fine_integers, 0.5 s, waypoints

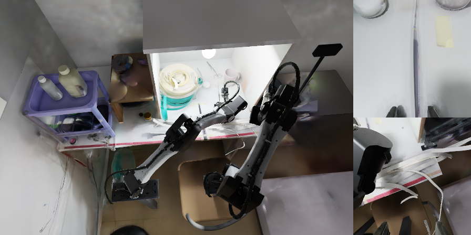R 193 -325 252, 46 -17 -87, -35 -94 0, 48. L 405 -250 18, 72 -4 -69, -8 -100 -2, 31. Camera -159 17 938, 49 -2 -87, -7 -100 -2
19321,-32531,25186,29150,-5228,7556,4801,40465,-25001,1786,28747,-1237,12272,3124

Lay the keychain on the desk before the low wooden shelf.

19328,-32527,25190,29149,-5232,7549,4862,36114,-19646,10761,28575,-3490,11384,3170
